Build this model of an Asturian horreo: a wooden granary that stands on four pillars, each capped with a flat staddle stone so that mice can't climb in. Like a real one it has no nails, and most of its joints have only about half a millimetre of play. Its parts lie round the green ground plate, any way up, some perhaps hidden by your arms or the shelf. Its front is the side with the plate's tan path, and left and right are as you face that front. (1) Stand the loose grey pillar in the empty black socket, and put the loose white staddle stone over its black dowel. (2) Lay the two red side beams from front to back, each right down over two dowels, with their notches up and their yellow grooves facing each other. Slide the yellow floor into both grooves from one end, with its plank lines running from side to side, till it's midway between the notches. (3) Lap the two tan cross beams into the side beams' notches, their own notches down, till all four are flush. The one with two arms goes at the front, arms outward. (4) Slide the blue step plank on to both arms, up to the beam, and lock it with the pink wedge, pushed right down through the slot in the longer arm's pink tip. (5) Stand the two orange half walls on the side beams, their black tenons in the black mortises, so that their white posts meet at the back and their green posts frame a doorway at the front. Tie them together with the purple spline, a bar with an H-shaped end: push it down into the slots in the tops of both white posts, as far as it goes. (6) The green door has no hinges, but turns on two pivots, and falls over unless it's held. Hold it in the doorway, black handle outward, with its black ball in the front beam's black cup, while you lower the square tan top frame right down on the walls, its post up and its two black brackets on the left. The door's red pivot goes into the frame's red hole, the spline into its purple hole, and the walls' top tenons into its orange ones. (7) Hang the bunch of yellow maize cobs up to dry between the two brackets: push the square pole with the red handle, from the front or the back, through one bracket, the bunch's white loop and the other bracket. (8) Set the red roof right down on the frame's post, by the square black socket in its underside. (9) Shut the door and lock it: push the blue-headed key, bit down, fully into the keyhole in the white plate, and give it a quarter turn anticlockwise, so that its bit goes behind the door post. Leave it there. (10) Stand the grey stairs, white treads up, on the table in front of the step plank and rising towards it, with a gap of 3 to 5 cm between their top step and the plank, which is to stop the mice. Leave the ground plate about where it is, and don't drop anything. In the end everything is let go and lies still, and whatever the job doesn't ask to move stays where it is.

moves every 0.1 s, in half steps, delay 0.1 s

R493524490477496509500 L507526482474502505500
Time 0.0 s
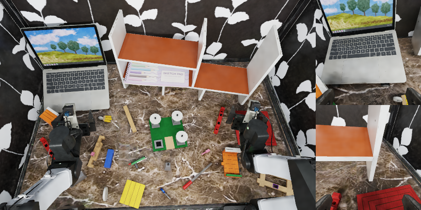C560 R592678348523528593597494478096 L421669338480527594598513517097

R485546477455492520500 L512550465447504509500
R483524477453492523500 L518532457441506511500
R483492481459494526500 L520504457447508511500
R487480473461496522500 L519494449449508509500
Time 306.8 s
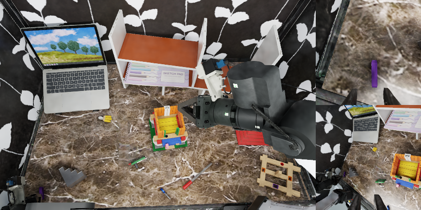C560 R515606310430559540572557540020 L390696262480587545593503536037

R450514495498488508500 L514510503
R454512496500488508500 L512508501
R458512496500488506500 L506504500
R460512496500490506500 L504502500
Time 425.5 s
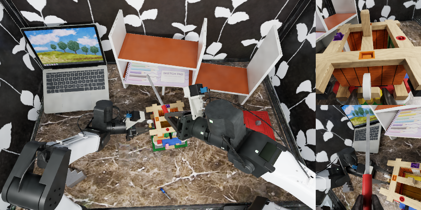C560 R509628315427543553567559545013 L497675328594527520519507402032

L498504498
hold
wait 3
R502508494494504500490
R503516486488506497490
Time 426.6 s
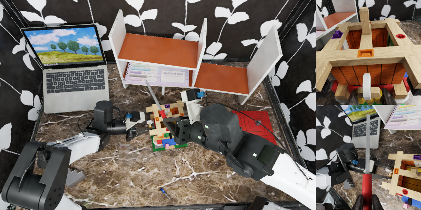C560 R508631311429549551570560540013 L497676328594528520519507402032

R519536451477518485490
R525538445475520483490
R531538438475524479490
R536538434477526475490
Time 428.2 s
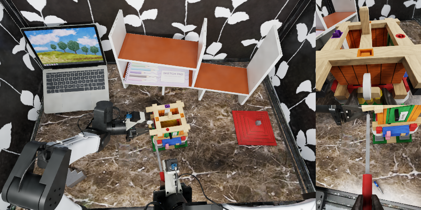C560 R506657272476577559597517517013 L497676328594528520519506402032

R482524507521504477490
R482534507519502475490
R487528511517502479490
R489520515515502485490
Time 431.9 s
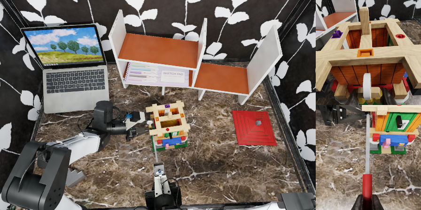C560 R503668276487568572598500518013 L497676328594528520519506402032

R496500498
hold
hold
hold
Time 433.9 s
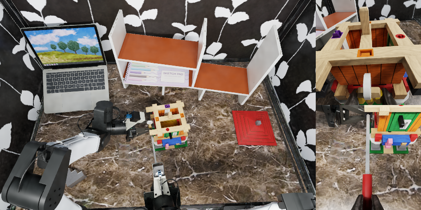C560 R502668276486568572598502518013 L497676328594528520519506402032

hold
R500504500
R502504500
R502504500
R500504500
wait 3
R502502500
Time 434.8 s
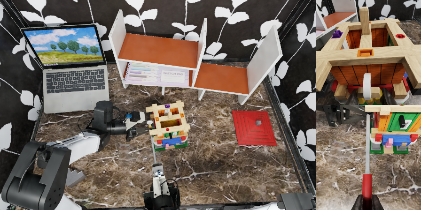C560 R502668276486568572598501518013 L497676328594528520519506402032

R502502502
hold
hold
hold
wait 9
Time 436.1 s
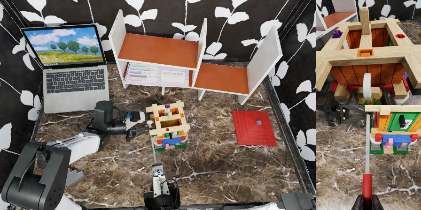C560 R502668276486568572598501518013 L497676328594528520519506402032

R502498502
hold
hold
hold
R498496500
R500496500
R500496500
R500496500
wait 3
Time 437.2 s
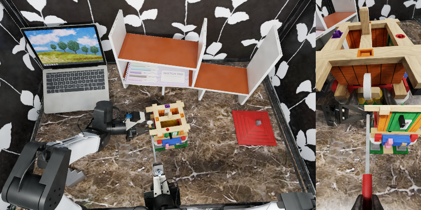C560 R502668277486568572598501518013 L497676328594528520519506402032

hold
R500498500
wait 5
R502498502
hold
hold
hold
hold
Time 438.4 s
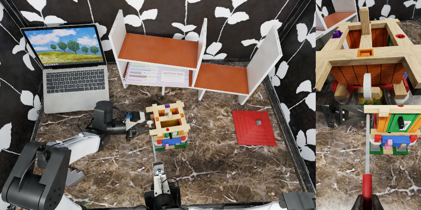C560 R503668277486568572598501518013 L497676328594528520519506402032

hold
hold
R502502500
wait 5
R500502500
R500502502
hold
hold
hold
hold
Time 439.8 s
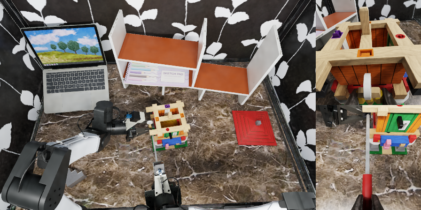C560 R503668277486568572598500518013 L497676328594528520519506402032

hold
R498500500
R498500502
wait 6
R500500502
hold
hold
hold
hold
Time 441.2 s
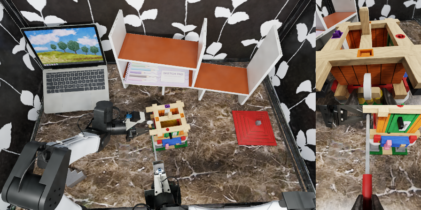C560 R503668278487568572598500518013 L497676328594528520519506402032

R498500500
R496500500502502500490
R496500504
R496500508
R494500508
R494500508
R496500504
R496502504
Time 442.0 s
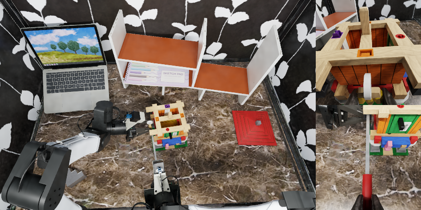C560 R502668278486568572598501518013 L497676328594528520519506402032

R498502502
R498502502
R498500502
R498500502
R498502502
R498500502
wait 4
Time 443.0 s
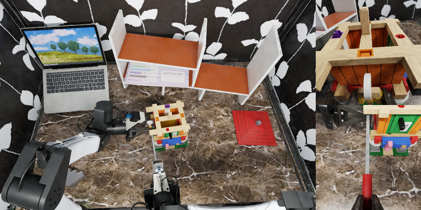C560 R502668278486568572598501517013 L497676328594528520519506402032

hold
hold
L502498500498500498490
hold
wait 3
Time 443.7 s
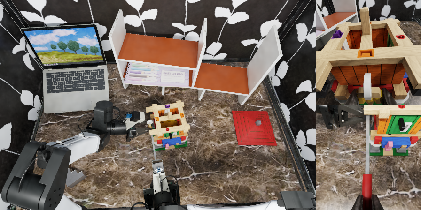C560 R502668278487568572598501517013 L497676328594528521520506402032

hold
hold
R500500502
R498498504498500500490
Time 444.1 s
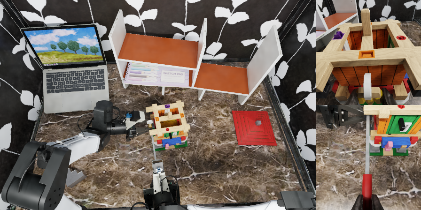C560 R502668278487568572598501517013 L497676328594527521520506402032

R495498524
R492498538
R492500534
R490502530
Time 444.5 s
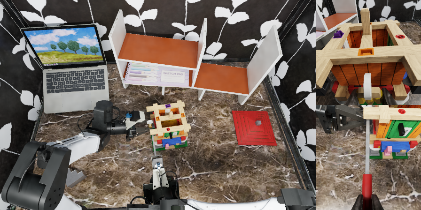C560 R502668283488567573599501516013 L497675328594527520520506402032

R493504526
R491504526
R493504522
R493506512
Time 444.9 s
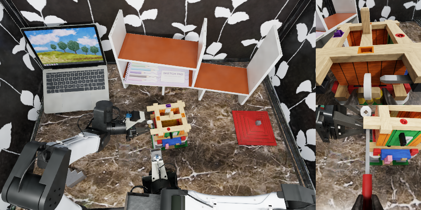C560 R501667288488567574599500516013 L497675328594527520520506402032

R494506506
R496508504
R496508502
R496508502
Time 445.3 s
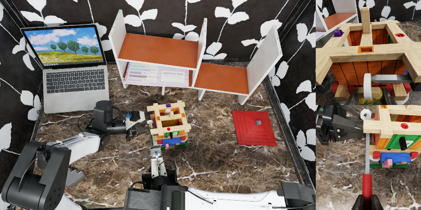C560 R501667289488567574599499516013 L497675328594527521520506402032

R496508504
R496508504494498502490
R494508508496498504490
R493508510496498504490
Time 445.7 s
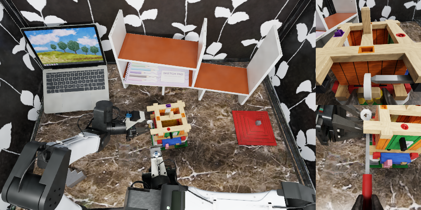C560 R501667289488567574599499517013 L497676328594527521520506402032

R493508512496500504490
R493508512496500504490 L500500496
R493506512496500504490 L502500494
R493506510496500504490 L502500494
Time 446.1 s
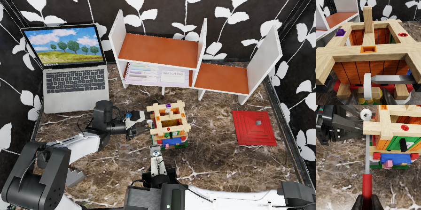C560 R501667290488567573598498517013 L497676329594528522521506402032

R493506510496500504490 L502500494
R493506510496500504490 L502500494
R493506510496500504490 L502498494
R494506508 L502498492
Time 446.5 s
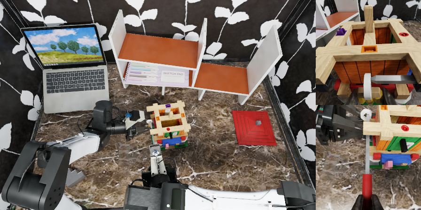C560 R501668290488568573598499518013 L496676329593528522522506403032

R496504506 L504496492
R498504504 L507496490498506498490
R498504504 L507494488498506498490
R500504504 L507494488498506498490
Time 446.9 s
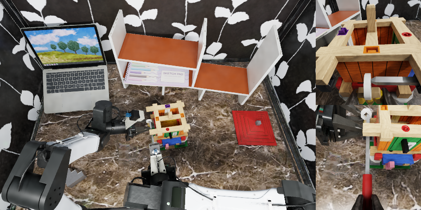C560 R500668291487568572598500518013 L496677330593529523523506403032

R500502504 L507494488500508496490
L507492488500508496490
L507492488500508496490
L509492488500508496490
L509492488500508496490
L509492488500508496490
L507492488500508496490
L509492488500508496490
L509492488500508496490
R500502496 L507492488500508496490
R501502490 L509492488500508496490
R501502486 L509492488500508496490
R503502482 L507492488500508496490
R503504476 L507492490500508496490
R503504474 L506494492500506498490
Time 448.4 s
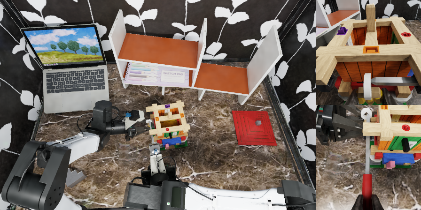C560 R500668290487569572598501517013 L497675327595526517517504402032

R505504476 L495500510502494504490
R505504478 L487504527504486506490
R505504478 L486504529506484508490
R505504478 L486504529506484508490
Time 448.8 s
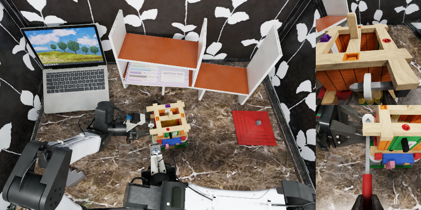C560 R500668291487568572599502516013 L499675324596525513513502401032

R505504478 L489504527506486506490
R505504478 L491502524504488506490
R507502480 L493500520504490504490
R507502486 L493498516504492502490
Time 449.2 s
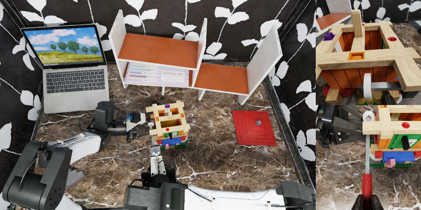C560 R500668289487568572599501516013 L498676326595527517517504401032

R504500492 L495496512
R504500498 L498496506
hold
hold
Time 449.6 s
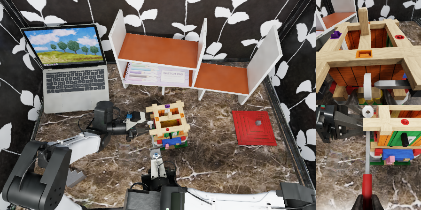C560 R500668288487568572599501517013 L497676328594528520519506402032

hold
hold
hold
R502500502
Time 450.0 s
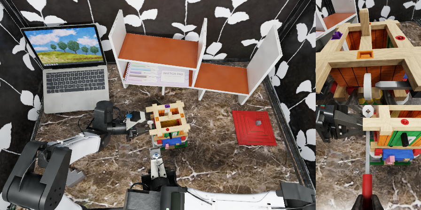C560 R500668288488568572599500517013 L497676328594527520519506402032

R502498506
R502498508498498498490
R501496510
R501496510
R499496510
R499496512
R499496512
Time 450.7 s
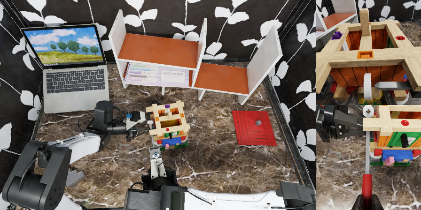C560 R501668288488568572598499518013 L497676328594527520519506402032

R497498512
R497496514
R495498518
R495496522
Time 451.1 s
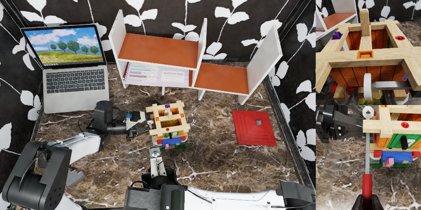C560 R501668289488568572598498518013 L497676328594527520519506402032

R495498518
R495498512
R496498508
R496498508
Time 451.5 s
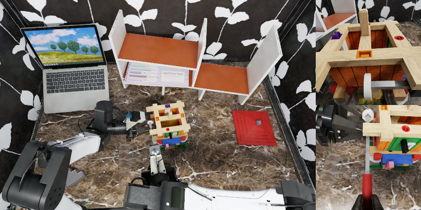C560 R500668291488568572598498518013 L497676328594527520519506402032

R496498508
R496498508
R498498506
hold
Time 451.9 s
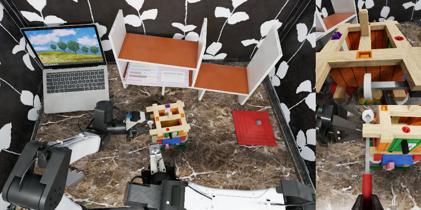C560 R500668292488568572598499518013 L497676328594527520519506402032

hold
hold
hold
hold
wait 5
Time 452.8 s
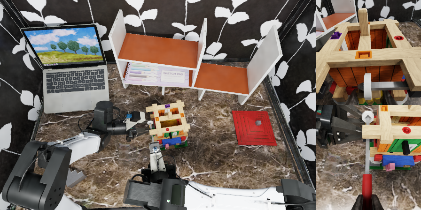C560 R500668292487569571598500518013 L497676328594527520519505402032

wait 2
R498498502498500500490
R498498506496502500490
R495498516
R495500522
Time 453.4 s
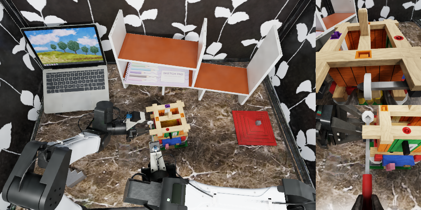C560 R500667292487570570599501517013 L497676328594527520519505402032

R497502518
R497504520
R495504522
R495504524
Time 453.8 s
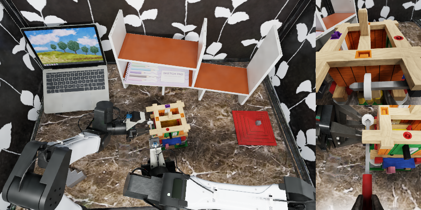C560 R500667295487571569598501518013 L497676328594527520519505402032

R495506526
R495506526
R492506528
R495506522506502498490
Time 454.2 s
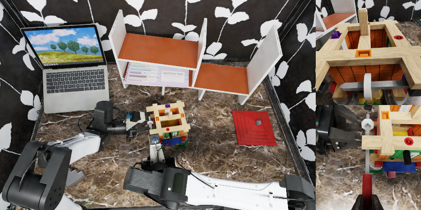C560 R499667297487572568598502518013 L497676328594527520519505402032

R495508518506502496490
R495510512506502496490
R495510512506502496490
R495508512506502496490
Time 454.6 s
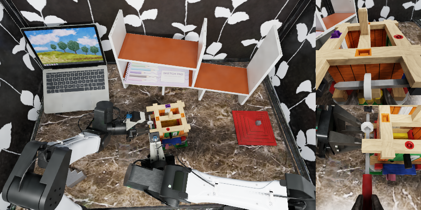C560 R499667298486572568598502518013 L497676328594527520519505402032

R495510512506502496490
R495508510506502496490
R498506508
R498502504
R500502502
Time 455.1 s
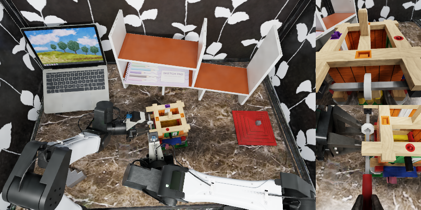C560 R499668299488570570599500517013 L497676328594527520519505402032

hold
hold
hold
L500500500500500500514
L500500500500500500506
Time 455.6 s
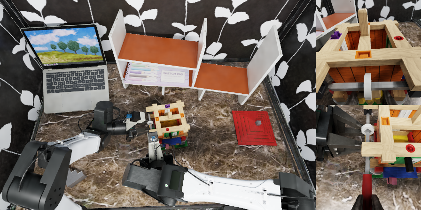C560 R499668299488570570599500517013 L497676328594527520519505402033

hold
hold
hold
hold
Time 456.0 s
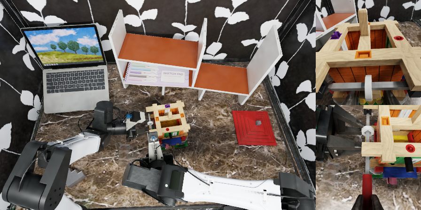C560 R499668299488570570599500517013 L497676328594527520519505402038

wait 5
R500500502
R500500504
R500498504
hold
hold
hold
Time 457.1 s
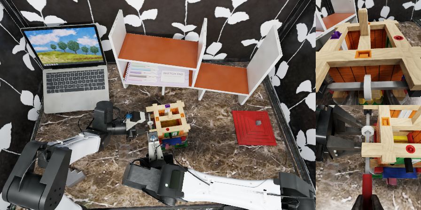C560 R499668300488570571599499517013 L497676328594527520519505402038

R498498504
R498498506
R498498504
hold
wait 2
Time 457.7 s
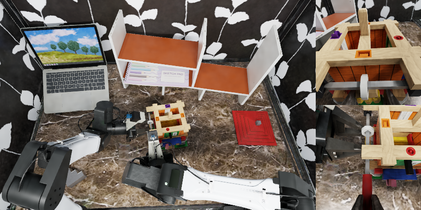C560 R499668300489570570599499517013 L497676328594527520519505402038

hold
R496498500
hold
hold
hold
hold
hold
R498498500
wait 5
R498498502
hold
hold
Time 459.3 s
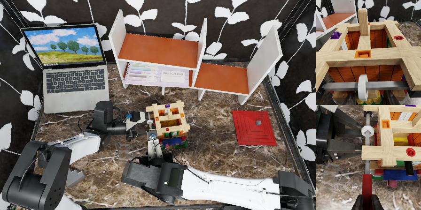C560 R498667301488570570599500517013 L497676328594527520519505402038

hold
hold
hold
R500502502
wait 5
R500500502
hold
hold
hold
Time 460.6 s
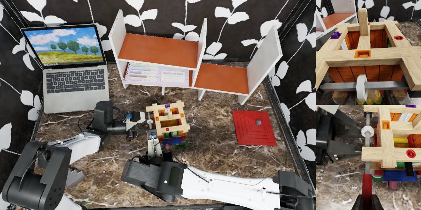C560 R498667301488570570599499517013 L497676328594527520519505402038

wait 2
R502504500
R504506500502500502490
R504506504
R504506508
R504500506
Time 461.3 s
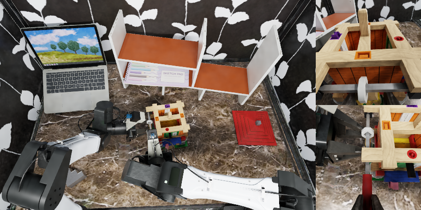C560 R498668302487570571599501517013 L497676328594527520519505402038

R504502502
R504502498
R504502498
R504502498
R504502498
R504502498
R504502498
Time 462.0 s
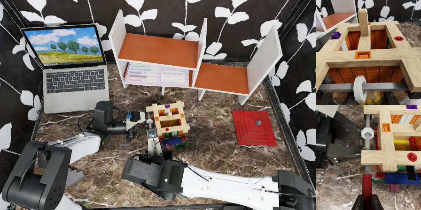C560 R498668302487569571599501517013 L497676328594527520519505402038

R504500498
R504500498
R504500498
R504500498
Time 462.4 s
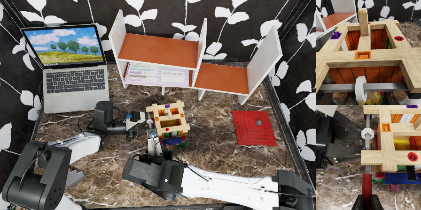C560 R498668302487569571599501517013 L497676328594527520519505402038

R504500498
R504498498
R504498498
R504498500
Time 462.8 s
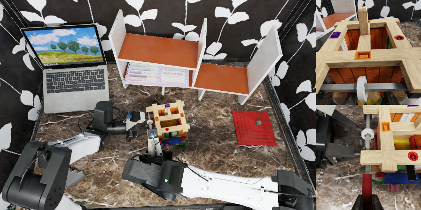C560 R498668302488569571599500517013 L497676328594527520519505402038

R502496500
R502496500
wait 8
R498496502
R496496504
R496496506
R496496508
R496496508
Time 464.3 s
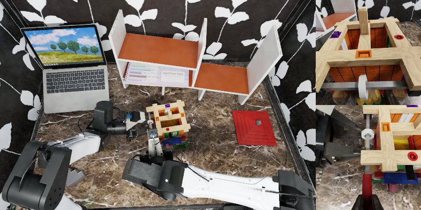C560 R498668302488569571598499517013 L497676328594527520519505402038

R493496510
R493496510
R493496510
R495496510
R496496508
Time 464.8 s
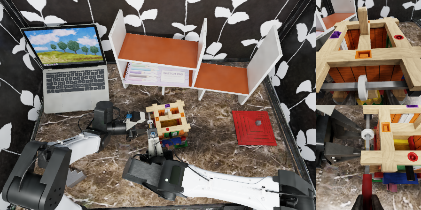C560 R498668303488570571598499518013 L497676328594527520519505402038

R496496508
R496498506
R494498504
R496500502
